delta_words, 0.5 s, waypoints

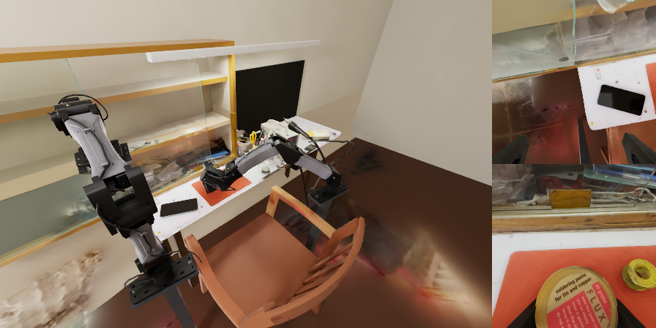R -182 668 768, -47 56 68, 81 -4 59, 65. L -446 383 521, -25 88 41, 86 0 51, 90. Camera 689, 0 58 81, 100 0 0

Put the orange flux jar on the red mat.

R left 2 up 1 near 2 ccw 1 tipleft 1 close 11 L right 0 tipaway 0 open 1
